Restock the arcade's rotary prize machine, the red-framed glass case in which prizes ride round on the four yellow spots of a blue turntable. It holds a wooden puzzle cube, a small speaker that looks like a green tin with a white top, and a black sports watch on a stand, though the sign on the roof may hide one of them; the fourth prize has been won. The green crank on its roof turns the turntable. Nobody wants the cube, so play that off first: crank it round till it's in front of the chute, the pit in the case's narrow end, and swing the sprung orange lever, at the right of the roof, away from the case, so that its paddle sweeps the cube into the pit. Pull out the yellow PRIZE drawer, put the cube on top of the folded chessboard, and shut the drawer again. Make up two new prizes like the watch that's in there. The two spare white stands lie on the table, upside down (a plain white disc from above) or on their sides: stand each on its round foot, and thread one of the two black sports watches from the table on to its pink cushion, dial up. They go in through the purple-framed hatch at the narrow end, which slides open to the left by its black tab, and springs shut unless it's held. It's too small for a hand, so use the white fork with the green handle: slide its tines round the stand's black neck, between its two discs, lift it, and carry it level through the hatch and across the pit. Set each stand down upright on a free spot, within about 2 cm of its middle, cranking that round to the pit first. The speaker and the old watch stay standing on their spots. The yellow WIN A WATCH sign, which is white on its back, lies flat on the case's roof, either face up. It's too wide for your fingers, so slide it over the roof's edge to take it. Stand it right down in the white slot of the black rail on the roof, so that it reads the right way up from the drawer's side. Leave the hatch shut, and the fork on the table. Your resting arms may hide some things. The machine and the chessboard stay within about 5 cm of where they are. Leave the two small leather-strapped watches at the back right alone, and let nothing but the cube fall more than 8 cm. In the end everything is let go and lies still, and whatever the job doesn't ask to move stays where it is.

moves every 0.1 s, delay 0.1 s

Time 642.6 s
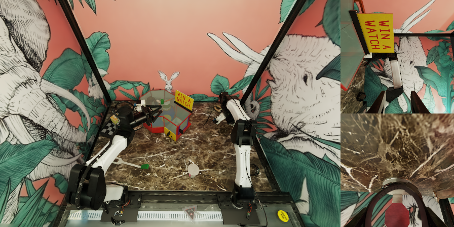C550 R612705411549587509480501598070 L488632375582504557502400503032

R498499499
hold
hold
hold
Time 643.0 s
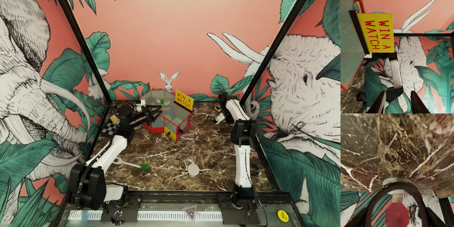C550 R611705411550586510481500598070 L488632375582504557502400503032

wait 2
R503501500
R506501501
R508501501
R510501502
R510501503
R511502503
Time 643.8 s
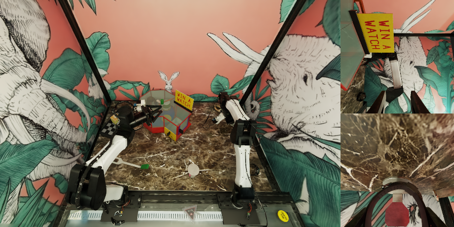C550 R612705411550586509481501598070 L488632375582504557502400503032

R511501504
R511501504
R510500505
R510500506
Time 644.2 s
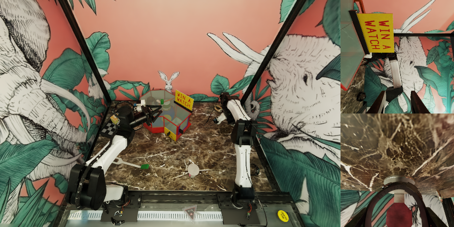C550 R615706411551586508481502598070 L488632375582504557502400503032

R510501506
R510501506
R510501506
R510501506
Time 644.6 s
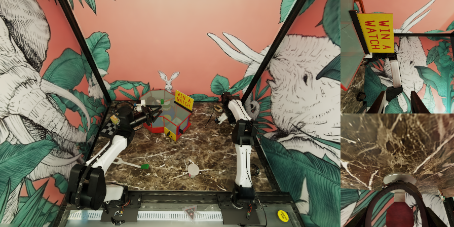C550 R617706411551586508481502598070 L488632375582504557502400503032

R508501506
R506501506
R504501506
R503501506
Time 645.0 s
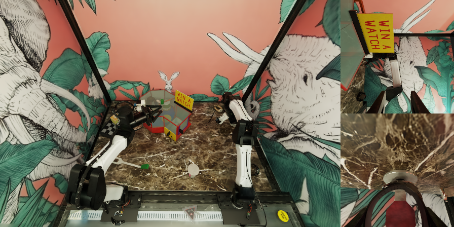C550 R618706412551586508481502598070 L488632375582504557502400503032

R503501505
R503501505
R502501504
R501501503
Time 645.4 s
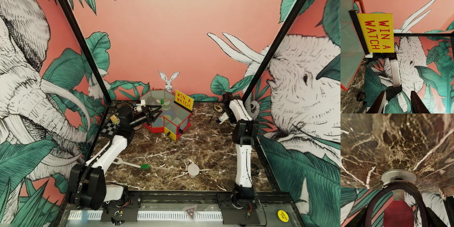C550 R619706412551586509481501598070 L488632375582504557502400503032

hold
hold
hold
hold
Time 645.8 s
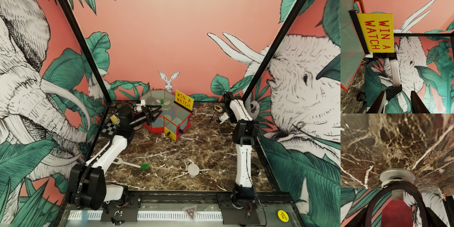C550 R619706413550586510480501598070 L488632375582504557502400503032

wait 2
R503501500
R506500501
R509500501
R511500501
R510501500
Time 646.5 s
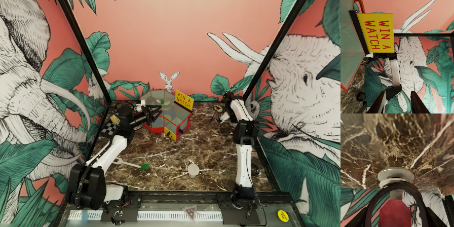C550 R621706414550586510480500598070 L488632375582504557502400503032

R509501501
R508500501
R508500500
R506500498
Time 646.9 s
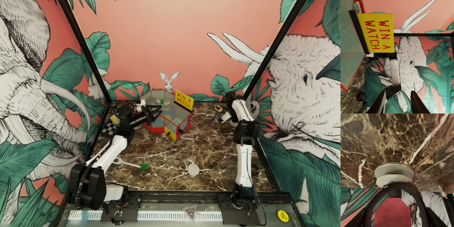C550 R623706415550586511480499598070 L488632375582504557502400503032

R504500496
R502500496
R501501496
R501500496
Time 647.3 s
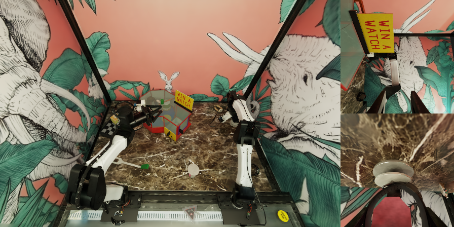C550 R624706415550586511480499598070 L488632375582504557502400503032

R501500496
R501500496
R500500496
R501501497
R501500497
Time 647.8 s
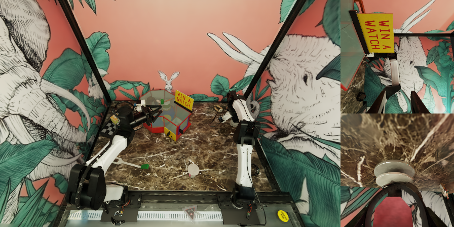C550 R624706415550586511480499598070 L488632375582504557502400503032

R501500497
R500501497
R500501498
hold
hold
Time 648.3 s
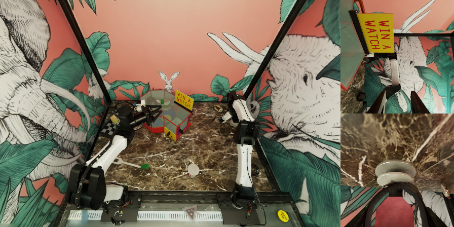C550 R624706415550586510480500598070 L488632375582504557502400503032

hold
hold
hold
hold
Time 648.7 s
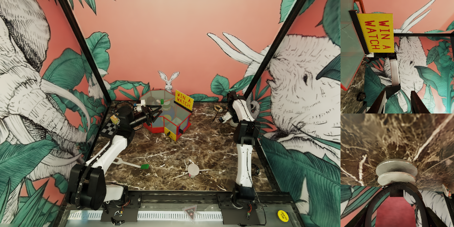C550 R625706414551585510480501598070 L488632375582504557502400503032

hold
L504513494493500504506
R498500499 L508527487485501508506
L514535478479503512510
L519535471477505514507
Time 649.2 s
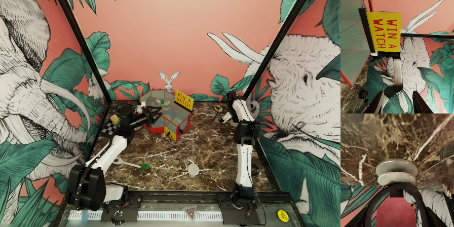C550 R625706414551585510480501598070 L490638373582514555507401514040

L514524477484505511500
L514524476484505512508
L515527474482505513508
L513520477486504511500
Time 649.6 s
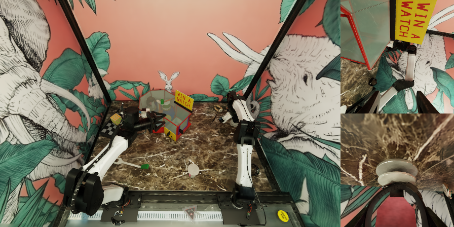C550 R625706414551585510480501598070 L497647366582534545520408533051

L515521474484505512507
L515526473482505513507
L513521477485505511500
L515526475483506512508
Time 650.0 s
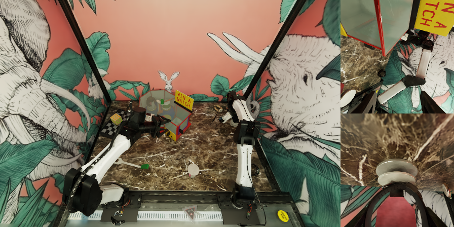C550 R625706414551585510480501598070 L502651359581546536530414542057

L515531474480506514508
L519533470478507515511
L521534466477508515508
L518535465476507516511
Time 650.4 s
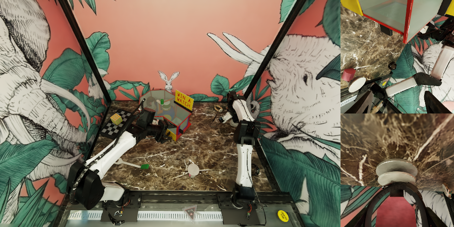C550 R624706414551586510480501598070 L510661350576562517545429554073

L518535465475506516507
L518534465474505517511
L517534465474505517508
R500500500500500500523 L516533464473505517511
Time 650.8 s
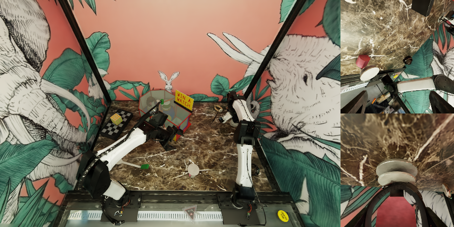C550 R624706414551586510480501598070 L517670342568573499558447562085

R500500500500500500523 L515533463473505517507
R502499502501500499516 L515532462473506518500
R505495507503501497500 L515531460472506518500
R505494508504501496500 L515530459472506517500
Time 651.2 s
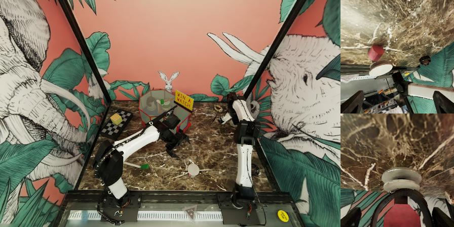C550 R623708412547588507480503598091 L524680334556580478569470566091

R505494508504501496500 L515530458472506517500
R505497506503501496500 L514527462474505516500
R505498505502501497500 L514525467477505515500
R494495500 L506516475482503511500
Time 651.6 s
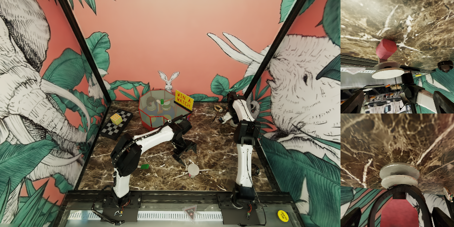C550 R624706414550586509480501598091 L533691325543580458577493564091

R482494495500502499500 L499507481487501508500
R476492490 L493501484490499506500
R471488487 L493499487492499506500
R473485486 L494499488492499505500
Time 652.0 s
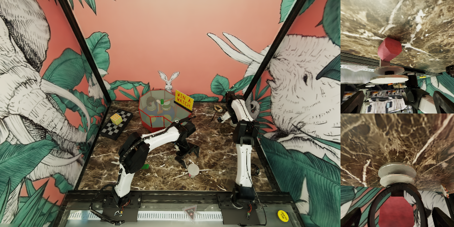C550 R619705413551586508482501598091 L534692324541579455577496563091

R484484487 L494499488492499505500
R490480489 L495500489493500504500
R493480489500500500500 L496501492495500504500
R492481489 L498502494497500503500
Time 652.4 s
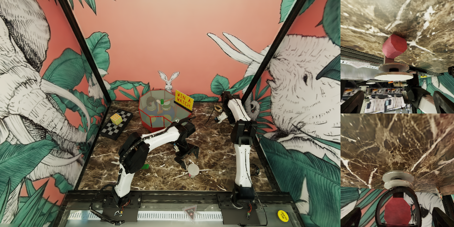C550 R615703411551586508482502598091 L532691322539578451577502564091

R490482489 L499502497
R489482490 L499502499
R490482490500499500500
R491482490
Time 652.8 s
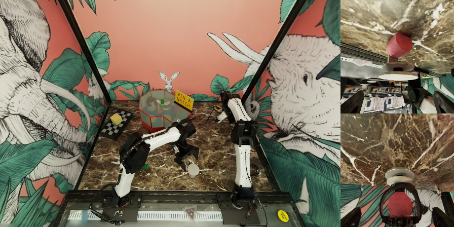C550 R613701410551586508481502598091 L532692321537578450577504564091

R492484491
R494486492
R495489493
R496490493
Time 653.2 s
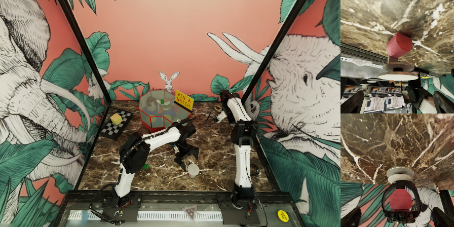C550 R612700410551586508481501598091 L532692321537578450577504564091

R496489493
R496489493
R497490495
R498494497
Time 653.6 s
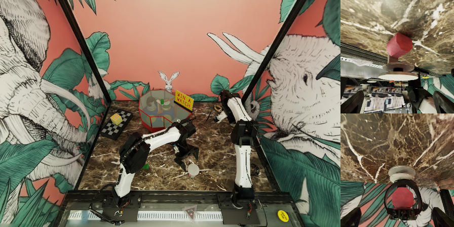C550 R612697409551586509481501598091 L532692321537578450577504564091

R499499498
R500502499
R500503499
hold
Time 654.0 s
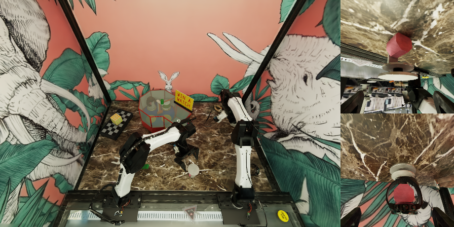C550 R611697408551586508481502598091 L532692321538578450577504564091

hold
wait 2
R500499502
L502504497500507500500
L504508495500513499500
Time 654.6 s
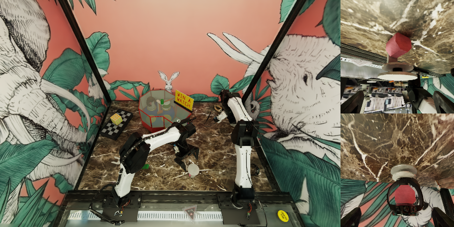C550 R611697408551586508481502598091 L532692321537578450577504563091

L510514491501515499500
L513515487501515498500
L511512484501512498500
L508509485501508499500
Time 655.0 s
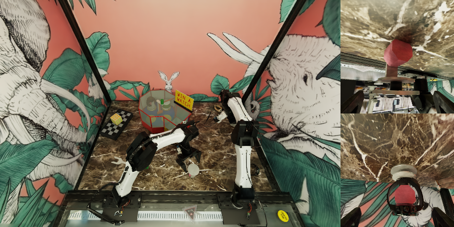C550 R611697408551586508481502598091 L535699317530578445585505553091

L505506489501504499500
L503505492
L501504494
L501501497
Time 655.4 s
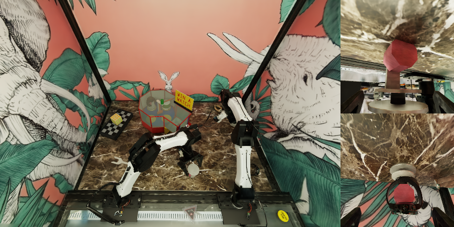C550 R611696408551586509481501598091 L536702314528578444586505550091

L502497498
L501497498
L501497498500501500464
L501497498500501500464
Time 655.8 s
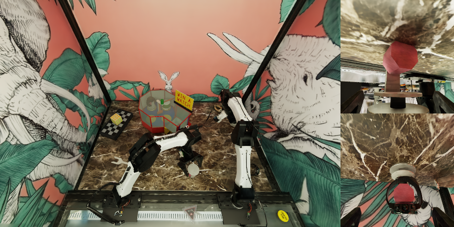C550 R611696408551586509481501598091 L536702314529578444587504550075

L500497498500501500480
L500497499500500500491
L500497500500500500491
L500497500500500500491
L497487501501501501490
L495477502502501503490
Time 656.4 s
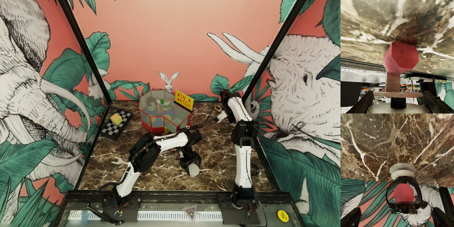C550 R611696408551586509481501598091 L536701314528578444587505550065

L496473511509502502490
L496475518515503500490
L493482526521504499490
L491486531525505499490
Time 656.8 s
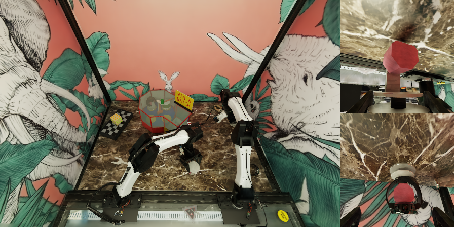C550 R611696408551586509481501598091 L535696318524585453588502548065

R492500487501507504500 L491488537528505498490
R484499475503515508500 L493488542530505498490
R477496463503520510500 L496489541530504497490
R472487458504523511500 L497490538530504497490
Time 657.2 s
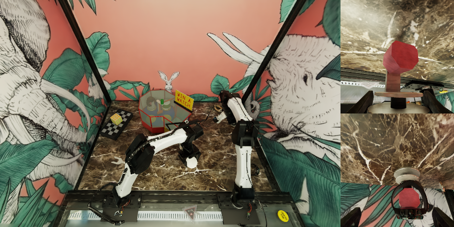C550 R608698402547588503493500600091 L533695327521594474590492542065

R475484464505520509500 L498491532525503497490
R476485462504520509495 L498492530525503498490
R476489458502521510495 L500492530526503498490
R480493463501519508500 L501493525523503497490
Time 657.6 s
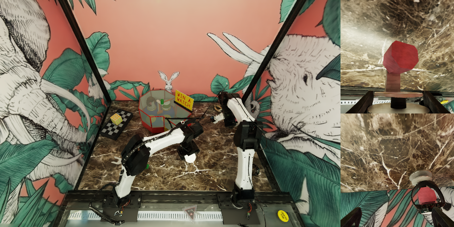C550 R601694392540592500512495599087 L531694333520598492591485538065

R477491462501520509500 L503490524525504497490
R475490460501521509500 L504488524527504497490
R479492463500518508500 L505488522524503497490
R477490461501519509495 L506487522525503496490
